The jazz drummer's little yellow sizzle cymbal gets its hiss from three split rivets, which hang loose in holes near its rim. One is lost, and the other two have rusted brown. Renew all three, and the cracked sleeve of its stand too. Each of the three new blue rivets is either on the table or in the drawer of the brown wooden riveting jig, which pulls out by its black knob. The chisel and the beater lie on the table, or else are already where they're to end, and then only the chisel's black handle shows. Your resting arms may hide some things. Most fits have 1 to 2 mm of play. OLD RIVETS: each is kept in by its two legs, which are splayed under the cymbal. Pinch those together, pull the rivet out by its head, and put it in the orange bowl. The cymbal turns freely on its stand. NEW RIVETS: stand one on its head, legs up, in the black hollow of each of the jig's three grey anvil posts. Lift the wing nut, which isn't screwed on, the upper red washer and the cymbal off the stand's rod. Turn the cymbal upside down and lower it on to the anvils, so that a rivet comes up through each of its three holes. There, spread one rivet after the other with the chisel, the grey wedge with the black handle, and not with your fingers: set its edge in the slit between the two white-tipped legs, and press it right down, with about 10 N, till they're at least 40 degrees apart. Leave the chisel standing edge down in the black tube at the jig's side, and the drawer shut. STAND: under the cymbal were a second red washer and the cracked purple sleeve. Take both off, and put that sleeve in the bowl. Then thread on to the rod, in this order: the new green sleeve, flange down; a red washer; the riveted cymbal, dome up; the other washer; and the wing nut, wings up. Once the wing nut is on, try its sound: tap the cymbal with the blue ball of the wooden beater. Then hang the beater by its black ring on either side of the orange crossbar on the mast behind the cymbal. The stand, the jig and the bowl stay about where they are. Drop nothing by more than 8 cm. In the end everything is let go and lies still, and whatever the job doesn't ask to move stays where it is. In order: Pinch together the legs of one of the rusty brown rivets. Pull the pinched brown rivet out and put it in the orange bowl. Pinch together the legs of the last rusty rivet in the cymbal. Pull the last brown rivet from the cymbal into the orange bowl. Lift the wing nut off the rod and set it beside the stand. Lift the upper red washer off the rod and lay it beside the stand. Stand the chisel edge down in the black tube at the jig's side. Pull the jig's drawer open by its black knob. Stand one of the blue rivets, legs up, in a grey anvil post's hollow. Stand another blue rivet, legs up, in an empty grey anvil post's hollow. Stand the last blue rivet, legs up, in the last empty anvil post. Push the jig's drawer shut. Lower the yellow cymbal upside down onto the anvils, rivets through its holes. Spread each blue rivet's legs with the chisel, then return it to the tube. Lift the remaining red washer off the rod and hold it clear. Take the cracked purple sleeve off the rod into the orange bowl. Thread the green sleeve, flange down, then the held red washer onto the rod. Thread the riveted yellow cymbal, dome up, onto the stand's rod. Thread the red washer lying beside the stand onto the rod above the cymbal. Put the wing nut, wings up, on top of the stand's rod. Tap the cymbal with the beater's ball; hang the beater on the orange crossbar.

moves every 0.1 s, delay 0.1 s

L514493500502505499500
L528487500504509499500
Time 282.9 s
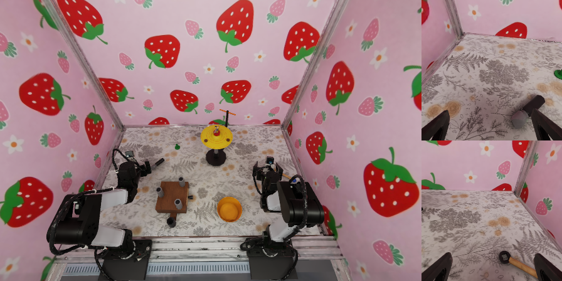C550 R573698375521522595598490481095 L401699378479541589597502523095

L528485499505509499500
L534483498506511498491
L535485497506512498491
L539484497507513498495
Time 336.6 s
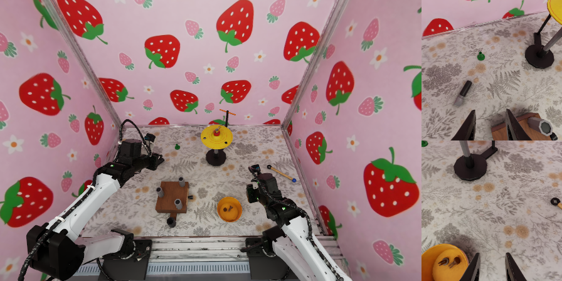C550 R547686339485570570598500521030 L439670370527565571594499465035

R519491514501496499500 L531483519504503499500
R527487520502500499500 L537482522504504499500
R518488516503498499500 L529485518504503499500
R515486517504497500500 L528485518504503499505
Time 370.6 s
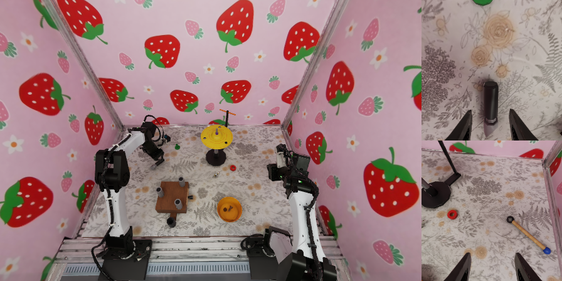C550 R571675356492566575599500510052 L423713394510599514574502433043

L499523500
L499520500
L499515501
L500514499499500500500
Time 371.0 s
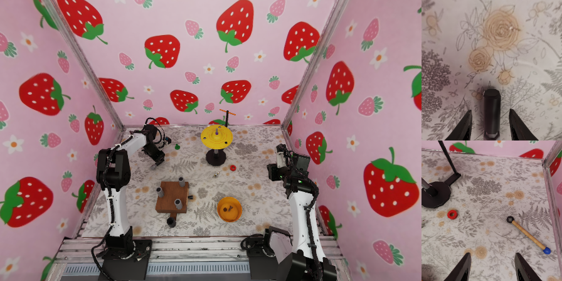C550 R571675356492566575599500510052 L423718395510599514574502433043

L500515498
L500516496
L499515496
L498512496
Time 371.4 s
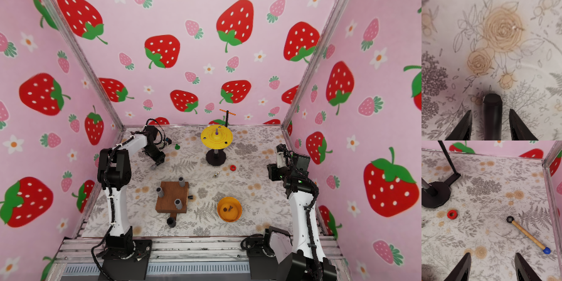C550 R571675356492566575599500510052 L423721395510599513574501433043

L498510497
L498508498
L499508497
L499508496498499500495
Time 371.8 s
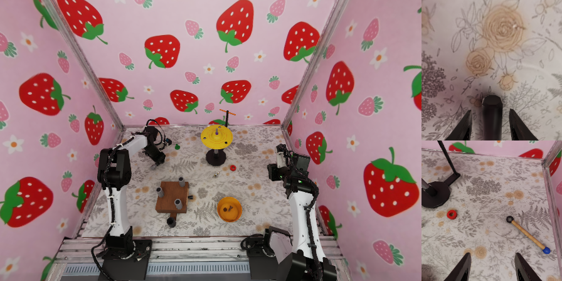C550 R571675356493566575599500510052 L423721395510599514574502433043

L499508496498499500495
L499507496498499500494
L499505497499500500494
L499502499500500500494
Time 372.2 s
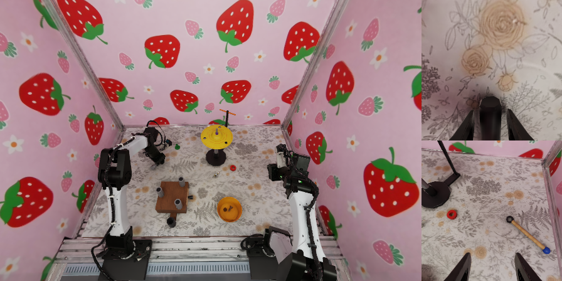C550 R571675356493566575599500510052 L423723394510599512574501433036

L500500501500500500494
L500499501501500500494
L500499501500500500494
L500499501500500500494
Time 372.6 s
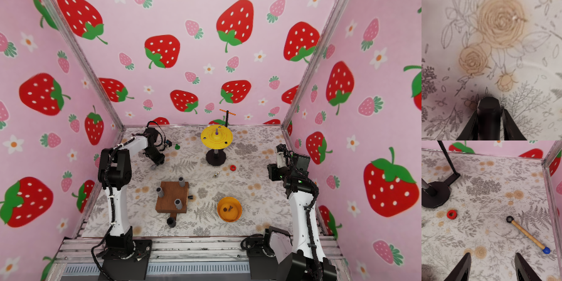C550 R571675356493566575599500510052 L423724394510599512574501433026

L500499500500500500494
L500499500500500500494
L500499500500500500494
L500499500500500500495
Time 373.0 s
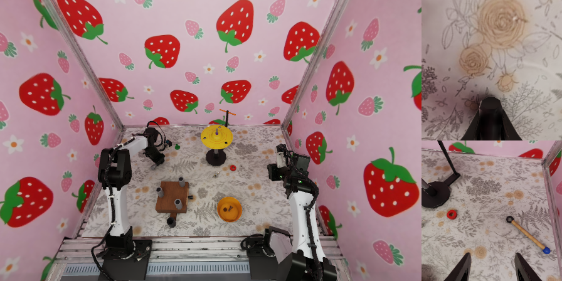C550 R571675356493566575599500510052 L423724394510599512574501433022

L500499500500500500495
L500499500500500500507
hold
hold
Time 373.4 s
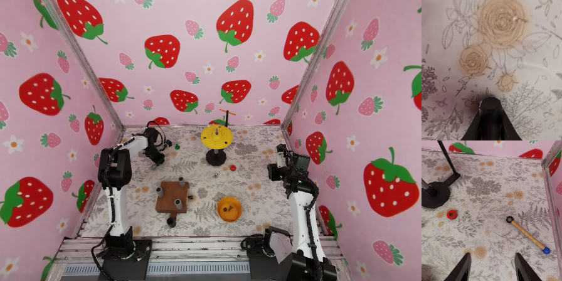C550 R571675356493566575599500510052 L423724394510599512574501433022

hold
L500485501500500499490
L500471501
L498469502501506499490
L496472500501512499490
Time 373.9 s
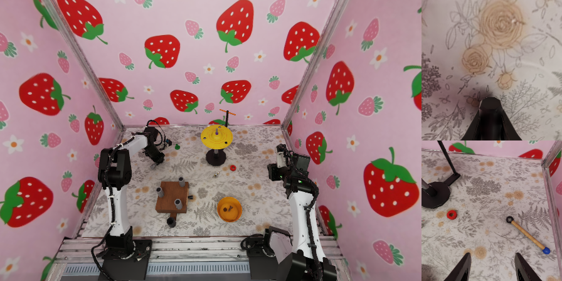C550 R571675356493566575599500510052 L423721394510599512574501433022

L494481497501519500490
L493486496501523499490
L493489498501526499490
L494491499501528499490
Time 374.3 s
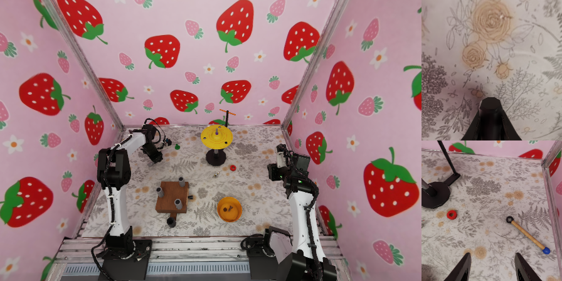C550 R571675356493566575599500510052 L421718394511599509560501420022

L495494499501529498490
L496499497500529498490
L496503495499530498490
L496503495499530499490
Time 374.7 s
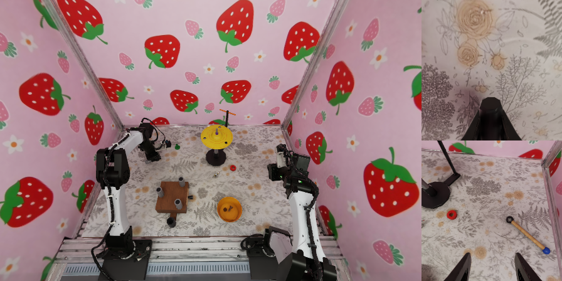C550 R571675356493566575599500510052 L419717394512599508539502408022

L496501496499530499490
L496500496499529498490
L495501496499529498490
L494502494498529498490
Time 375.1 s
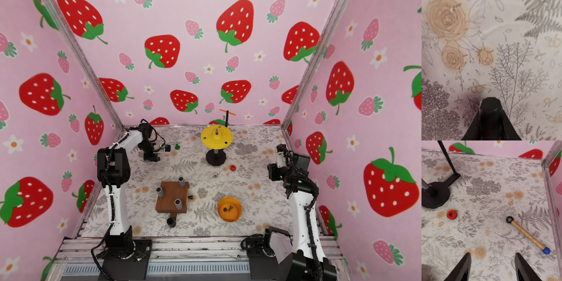C550 R571675356493566575599500510052 L417718394513599504509503400022

L495503494498528498490
L496503494498528498490
L498505494498521498490
L499507494498514498490
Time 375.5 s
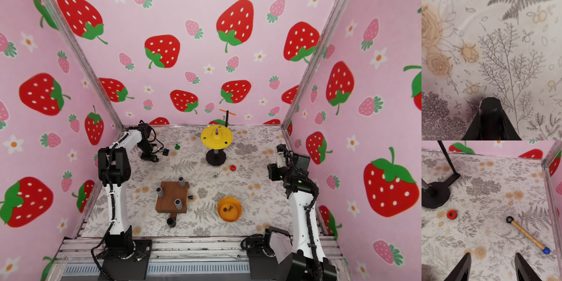C550 R571675356493566575599500510052 L415719394513599500486502401022

L499508495498508498490
L499509495498505498490
L499511496498503498490
L499512496498502498490
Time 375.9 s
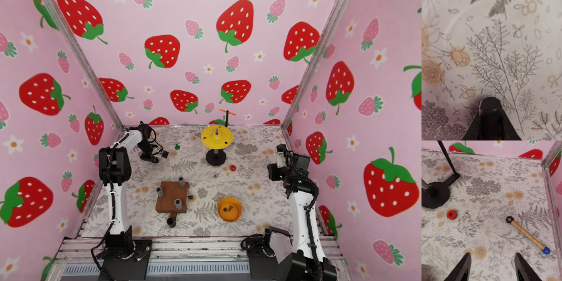C550 R571675356493566575599500510052 L415721393513599499477502403022

L499511495498501498490
L499509495498501498490
L499506495
L499505496
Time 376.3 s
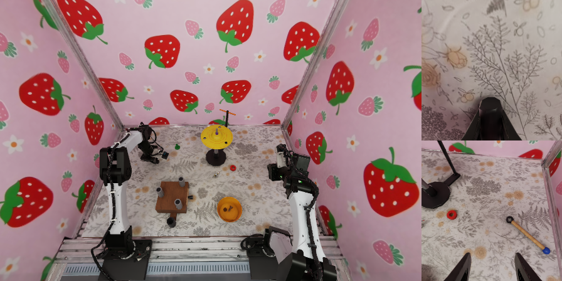C550 R571675356493566575599500510052 L415723394513599499476502403022

L499505495
L500505495498500498490
L500504495498500498519
L501503497498500498519
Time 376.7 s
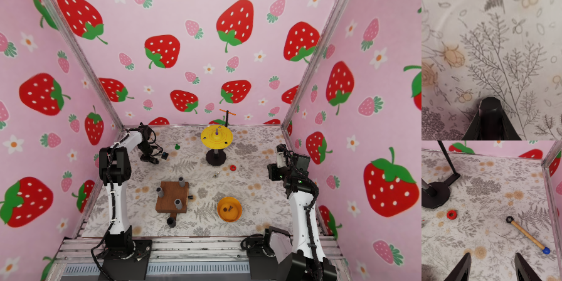C550 R571675356493566575599500510052 L415723393513599498476502403024

L502501498499500499514
L502501499
hold
hold
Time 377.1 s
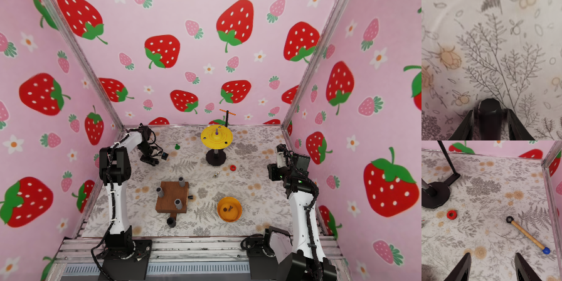C550 R571675356493566575599500510052 L415724393514599498476501403039

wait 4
L501484498
L501469498499499500500
L502463499498492503500
L502461501498486506500
L502470498497479509500
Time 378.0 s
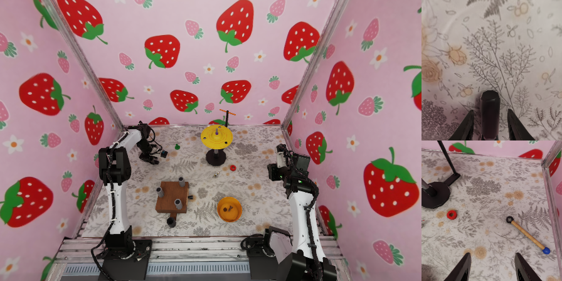C550 R571675356493566575599500510052 L415717393514599497480500402039

L501477495495475511500
L499482495496473512500
L496485497497471513500
L495489497498470513500
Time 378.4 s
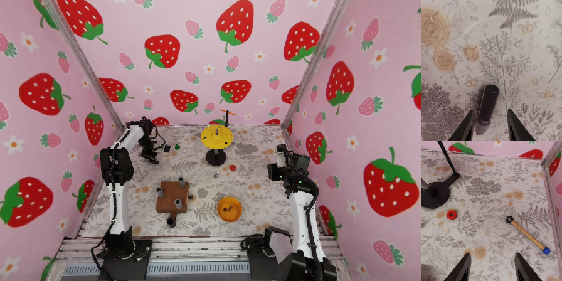C550 R571675356493566575599500510052 L417712392507600495499495400039

L495491498498470514500
L495493499500470514500
L495494500501470514500
L495495500502470515500
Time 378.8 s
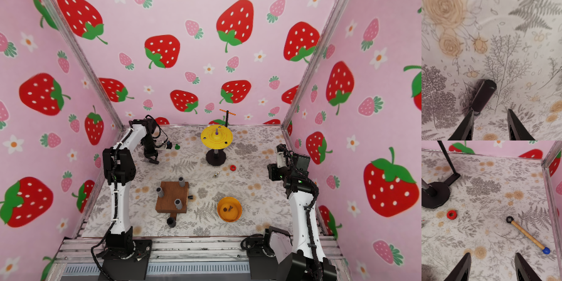C550 R571675356493566575599500510052 L417711391497600493530494405039

L495495501503470515500
L495495503504470515500
L495495502505471515500
L494495503506471515500
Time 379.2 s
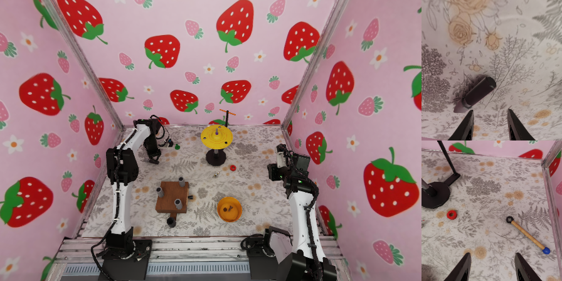C550 R571675356493566575599500510052 L418711391488599492554500416039

L494494502507471515500
L495494503508471515500
L495495503509471515500
L495495504511471515500
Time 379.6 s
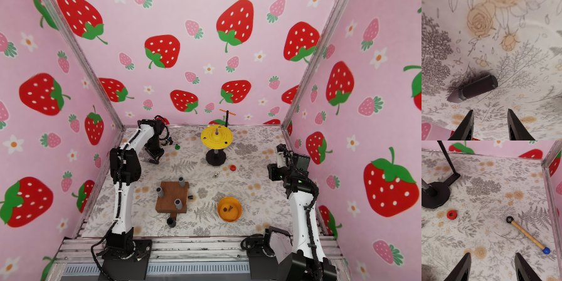C550 R571675356493566575599500510052 L418711390480598491571508430039

L494495504512472516500
L494495504513472516500
L494496504513472516500
L493498503514472515500
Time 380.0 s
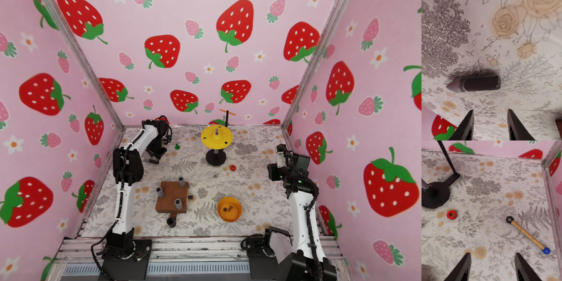C550 R571675356493566575599500510052 L419710391471595493585522451039

L493499503514473515500
L493498503515473515500
L493499504516473516500
L493500503517474516500
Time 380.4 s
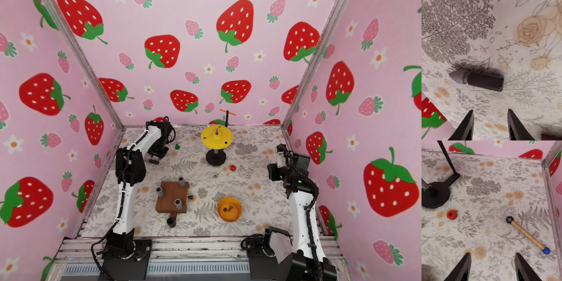C550 R571675356493566575599500510052 L419710391462592495591537480039

L493500503518474516500
L493499503519475515500
L493498506521475515500
L493498506522476515500
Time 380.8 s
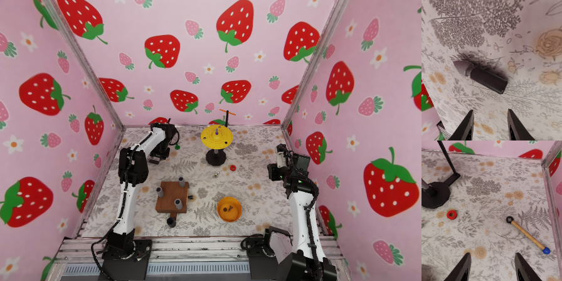C550 R571675356493566575599500510052 L419711390454589496589546503039

L493498507523476515500
L493499506523477514500
L493498507524477514500
L493498507525478514500
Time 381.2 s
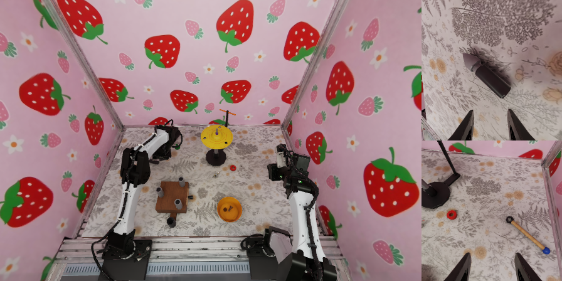C550 R571675356493566575599500510052 L420712389446584499580552529039

L493498507526479514500
L494498506526480513500
L494497507527480513500
L494495508529480512500
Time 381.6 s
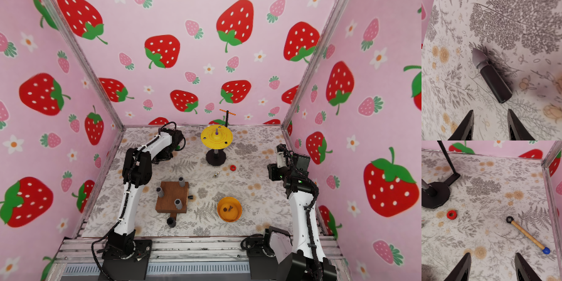C550 R571675356493566575599500510052 L420714389439579502567551554039

L494494509529481512500
L494495507529482512500
L495494508530483512500
L495495507530483511500
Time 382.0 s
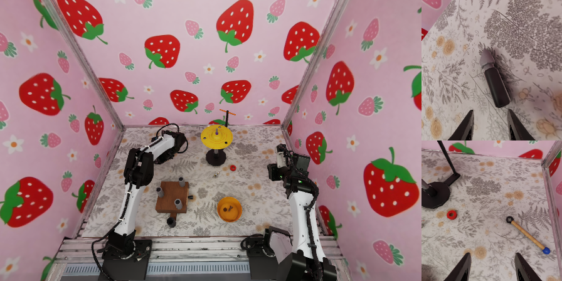C550 R571675356493566575599500510052 L420715389432573507550539577039

L495494507531484511500
L495494507532484510500
L495494507532485510500
L496493508531487509500
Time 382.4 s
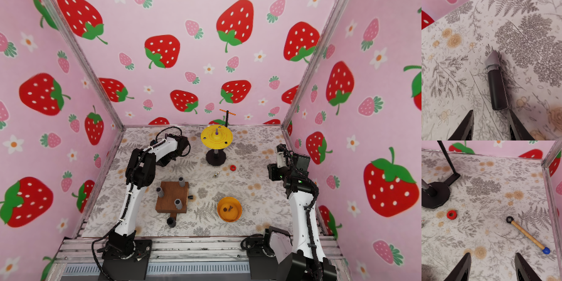C550 R571675356493566575599500510052 L420716389427567512537524590039

L496492508529489509500
L495492507522492508500
L495491507515496507500
L495492506510498506500
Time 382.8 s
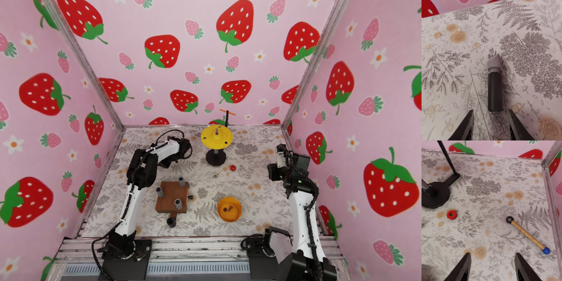C550 R571675356493566575599500510052 L420716390423562517525505597039

L495492505507500506500
L495493504505500507500
L495492504505501507500
L496493503504501506500
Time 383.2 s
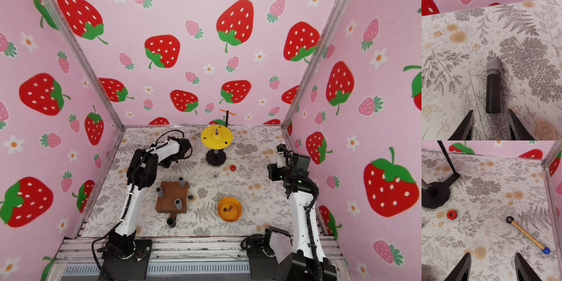C550 R571675356493566575599500510052 L420715391422560518523501597039

L497494502502501504500
L498496502501501503500
L499497501
hold
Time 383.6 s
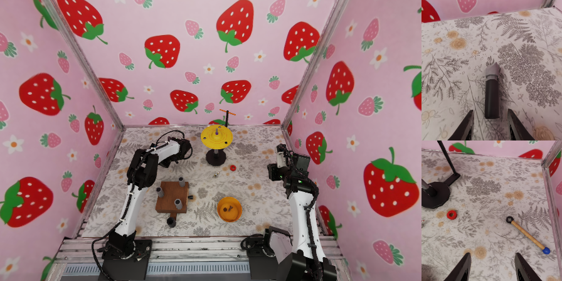C550 R571675356493566575599500510052 L419714391420556520524500597039

hold
hold
hold
L494493500500505500500
L487485501500509500500
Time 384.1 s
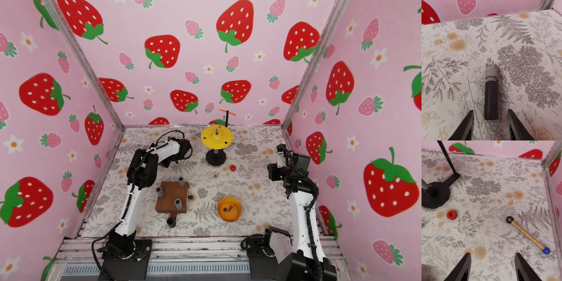C550 R571675356493566575599500510052 L419715391419555521525500597039

L481473503501515501513
L480456512506519499513
L478448518509522499516
L479448522509523500509
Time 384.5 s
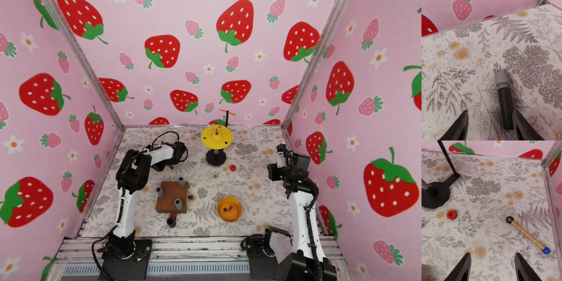C550 R571675356493566575599500510052 L413711386422555528538506593054

L481452523508525501512
L482455523508525502508
L484458522507524501505
L488459523507524500500
